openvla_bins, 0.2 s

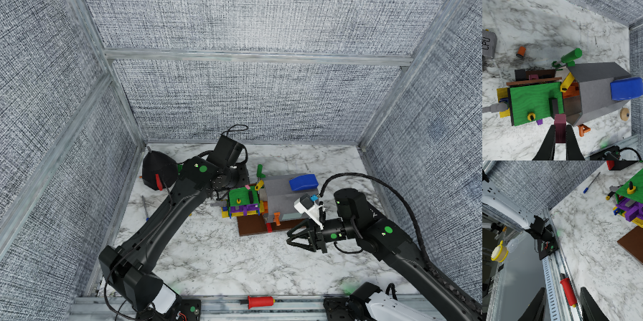R 142 219 658, -91 28 31, 25 -24 94, 35. L 1 59 740, 36 13 92, 91 -27 -32, 11. Camera 900, 3 -63 -78

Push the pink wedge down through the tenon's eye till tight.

128 128 128 128 128 128 97 134 111 148 137 105 133 10
